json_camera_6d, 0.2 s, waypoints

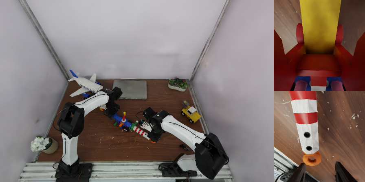R 112 284 813, -1 62 78, 55 -65 52, 53. L -171 175 932, -2 63 77, 53 -65 55, 52. Camera 896, 1 -63 -78
{"right": {"position": [0.112, 0.284, 0.813], "rotation": [-0.832, -0.440, 0.338, 0.555, -0.648, 0.521], "gripper": 0.053}, "left": {"position": [-0.171, 0.175, 0.932], "rotation": [-0.851, -0.419, 0.317, 0.525, -0.652, 0.547], "gripper": 0.052}}

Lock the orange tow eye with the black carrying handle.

{"right": {"position": [0.160, 0.283, 0.801], "rotation": [-0.829, -0.306, 0.468, 0.534, -0.682, 0.500], "gripper": 0.053}, "left": {"position": [-0.173, 0.174, 0.933], "rotation": [-0.853, -0.412, 0.319, 0.521, -0.651, 0.552], "gripper": 0.038}}
